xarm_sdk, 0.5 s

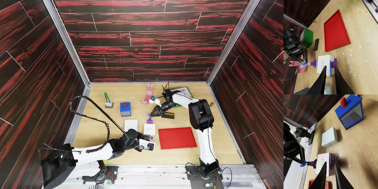R 344 -12 85, -33 84 -44, 77 -4 -64, 21. L 172 21 90, 40 -74 -54, -76 6 -64, 23. Camera -123 50 883, 64 1 -77, 0 -100 -1
right.set_servo_cartesian([344.0, -11.5, 85.3, -124.3, -39.0, 44.6])
right.set_gripper_position(187)
left.set_servo_cartesian([171.8, 21.1, 90.2, -129.9, -33.0, -127.3])
left.set_gripper_position(206)

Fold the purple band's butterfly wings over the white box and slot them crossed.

right.set_servo_cartesian([344.1, -11.5, 85.2, -124.3, -39.0, 44.5])
right.set_gripper_position(143)
left.set_servo_cartesian([171.7, 21.2, 88.3, -130.4, -32.9, -127.1])
left.set_gripper_position(161)
